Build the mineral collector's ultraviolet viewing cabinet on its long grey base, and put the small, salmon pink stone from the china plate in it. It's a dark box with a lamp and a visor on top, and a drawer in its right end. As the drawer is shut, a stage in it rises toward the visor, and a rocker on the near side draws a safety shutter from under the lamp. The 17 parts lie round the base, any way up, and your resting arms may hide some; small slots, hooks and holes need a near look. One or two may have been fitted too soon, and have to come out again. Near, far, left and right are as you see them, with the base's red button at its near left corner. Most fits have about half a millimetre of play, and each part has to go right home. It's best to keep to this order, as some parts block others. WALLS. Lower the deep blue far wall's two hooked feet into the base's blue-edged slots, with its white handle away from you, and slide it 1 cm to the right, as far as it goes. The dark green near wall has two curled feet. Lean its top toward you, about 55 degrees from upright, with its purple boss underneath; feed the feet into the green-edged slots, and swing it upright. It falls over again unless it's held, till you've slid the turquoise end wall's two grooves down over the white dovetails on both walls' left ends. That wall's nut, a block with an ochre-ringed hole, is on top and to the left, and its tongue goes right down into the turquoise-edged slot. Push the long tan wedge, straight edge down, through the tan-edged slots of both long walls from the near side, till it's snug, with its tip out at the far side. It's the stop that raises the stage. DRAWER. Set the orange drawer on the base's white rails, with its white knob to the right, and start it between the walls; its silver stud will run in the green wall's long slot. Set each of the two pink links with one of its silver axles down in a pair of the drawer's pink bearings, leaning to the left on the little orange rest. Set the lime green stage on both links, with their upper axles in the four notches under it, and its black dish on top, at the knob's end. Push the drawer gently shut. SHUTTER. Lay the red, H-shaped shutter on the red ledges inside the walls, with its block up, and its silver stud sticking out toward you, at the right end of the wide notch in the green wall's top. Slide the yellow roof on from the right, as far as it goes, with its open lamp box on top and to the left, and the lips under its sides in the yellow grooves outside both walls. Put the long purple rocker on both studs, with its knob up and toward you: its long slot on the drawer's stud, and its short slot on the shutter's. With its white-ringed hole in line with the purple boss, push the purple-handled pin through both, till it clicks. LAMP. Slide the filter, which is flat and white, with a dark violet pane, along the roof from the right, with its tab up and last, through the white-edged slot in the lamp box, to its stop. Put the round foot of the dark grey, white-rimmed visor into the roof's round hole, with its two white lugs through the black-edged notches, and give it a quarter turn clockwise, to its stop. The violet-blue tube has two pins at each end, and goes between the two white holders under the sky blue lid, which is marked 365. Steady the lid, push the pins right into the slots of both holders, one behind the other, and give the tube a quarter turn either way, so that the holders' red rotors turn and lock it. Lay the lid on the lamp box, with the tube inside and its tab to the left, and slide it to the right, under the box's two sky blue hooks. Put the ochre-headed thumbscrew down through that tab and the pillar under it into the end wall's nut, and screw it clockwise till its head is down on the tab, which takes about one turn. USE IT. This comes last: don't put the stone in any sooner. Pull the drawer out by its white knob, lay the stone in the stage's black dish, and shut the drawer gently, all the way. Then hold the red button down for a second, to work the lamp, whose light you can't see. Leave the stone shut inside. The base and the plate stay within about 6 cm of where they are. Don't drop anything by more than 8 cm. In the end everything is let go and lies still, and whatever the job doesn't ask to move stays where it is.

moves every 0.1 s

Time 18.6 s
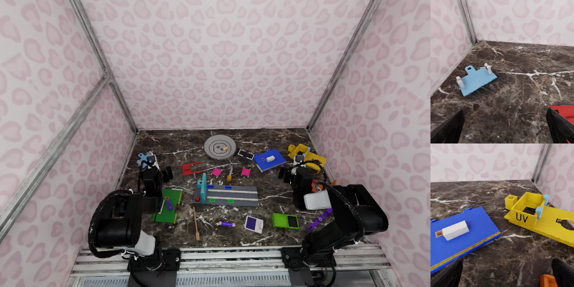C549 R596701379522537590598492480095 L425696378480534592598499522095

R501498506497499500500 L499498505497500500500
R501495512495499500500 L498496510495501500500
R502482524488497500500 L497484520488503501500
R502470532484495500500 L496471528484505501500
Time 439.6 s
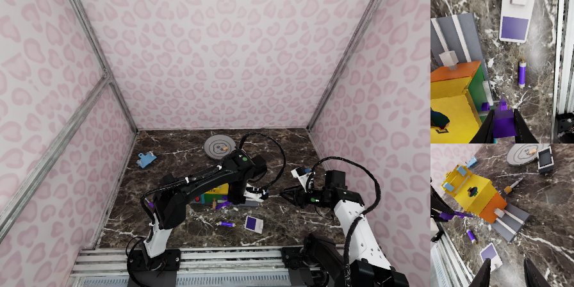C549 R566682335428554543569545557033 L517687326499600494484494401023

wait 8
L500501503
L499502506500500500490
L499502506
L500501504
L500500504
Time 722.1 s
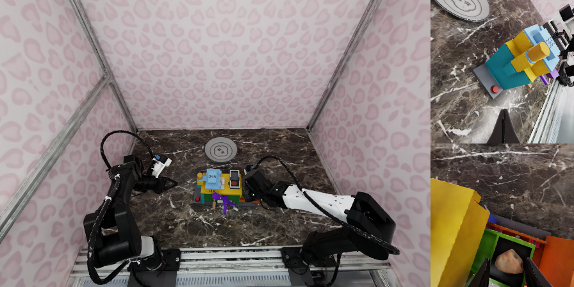C549 R534703348478582552596509526035 L456681344578557525559444442000

hold
hold
R501501499500500500506
R501501499500500500506
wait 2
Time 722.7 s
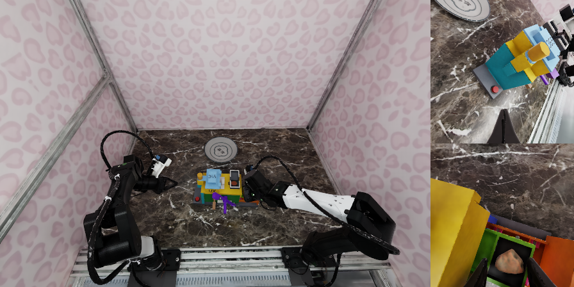C549 R534703348478582552596509526040 L456681344578557525559444442000

hold
hold
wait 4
R505499495498501498500
R510499489496502496500
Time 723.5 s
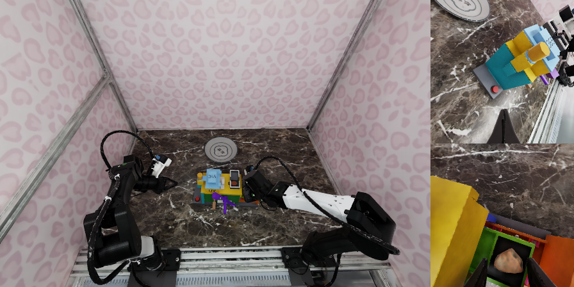C549 R534703348479583552596509526040 L456681344578557525559444442000

R515494483495502494500
R519490479495503493500
R514480480497502496500
R508471484500501499500
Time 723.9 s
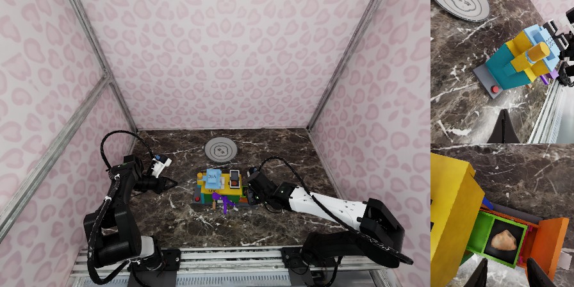C549 R537700342480585550596507526040 L456681344578557525559444442000

R502470492503501501500
R498473496504501502500
R499484499
R501491500
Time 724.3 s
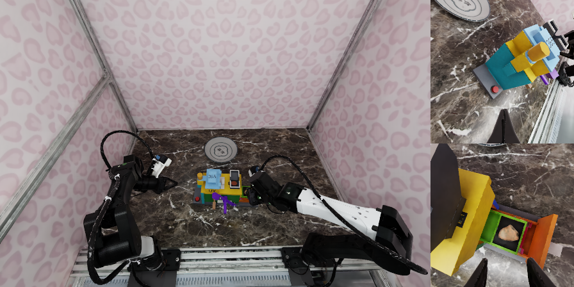C549 R537694340477583552596509528040 L456681344578557525559444442000

R501493501
R501493502
R500492502
R500492502
